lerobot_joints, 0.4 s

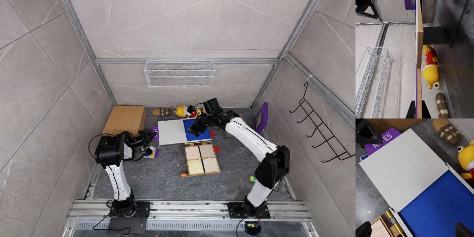R joints 30 101 94 -44 -18 -22, 379 -26 237, 35 57 -74, 85 -53 0, 92. L joints 9 118 38 74 72 98, 398 208 118, 46 -89 -3, 2 4 -100, 4. Camera -122 54 892, 65 1 -76, 1 -100 0
{"right_j1.pos": 29.8, "right_j2.pos": 101.4, "right_j3.pos": 94.5, "right_j4.pos": -44.4, "right_j5.pos": -18.0, "right_j6.pos": -22.3, "right_grip.pos": 99, "left_j1.pos": 9.2, "left_j2.pos": 118.1, "left_j3.pos": 37.9, "left_j4.pos": 74.0, "left_j5.pos": 71.9, "left_j6.pos": 97.7, "left_grip.pos": 4}

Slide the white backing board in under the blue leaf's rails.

{"right_j1.pos": 29.8, "right_j2.pos": 101.4, "right_j3.pos": 94.5, "right_j4.pos": -44.4, "right_j5.pos": -18.0, "right_j6.pos": -22.3, "right_grip.pos": 100, "left_j1.pos": 5.0, "left_j2.pos": 121.1, "left_j3.pos": 39.0, "left_j4.pos": 78.6, "left_j5.pos": 68.5, "left_j6.pos": 94.2, "left_grip.pos": 0}
